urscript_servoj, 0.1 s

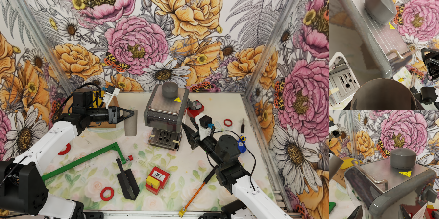R joints 23 51 27 25 -14 1, 292 -137 296, 80 60 3, 60 -80 0, 41. L joints -8 86 66 -15 60 -14, 351 104 283, 27 -92 -27, -63 -38 67, 58. Camera -124 -52 883, 64 1 -77, 1 -100 -1
servoj([0.4051, 0.8877, 0.4679, 0.4396, -0.2501, 0.0096]) # right
rq_move(146) # right
servoj([-0.1442, 1.4930, 1.1570, -0.2653, 1.0520, -0.2473]) # left
rq_move(100) # left

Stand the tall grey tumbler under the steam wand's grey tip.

servoj([0.2472, 0.9869, 0.4697, 0.5726, -0.5279, 0.0194]) # right
rq_move(148) # right
servoj([-0.0904, 1.5738, 1.0473, -0.1046, 1.1405, -0.0745]) # left
rq_move(116) # left
